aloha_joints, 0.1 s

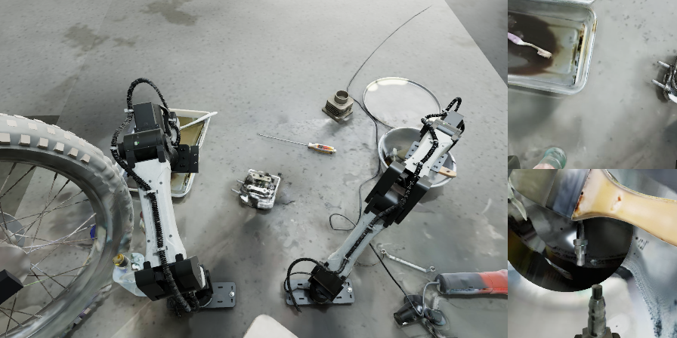R joints -45 128 122 -64 3 -6, 358 -543 136, 20 -27 -94, -64 -77 8, 15. L joints 12 77 98 -83 6 12, 276 216 315, 48 -1 -88, -3 -100 0, 94. Camera -190 20 968, 56 -1 -83, -3 -100 -1
[0.217, 1.343, 1.718, -1.457, 0.108, 0.212, 1.00, -0.781, 2.241, 2.128, -1.123, 0.047, -0.112, 0.16]

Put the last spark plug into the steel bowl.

[0.217, 1.343, 1.718, -1.457, 0.108, 0.212, 1.00, -0.752, 2.402, 2.357, -1.174, 0.047, -0.153, 0.00]
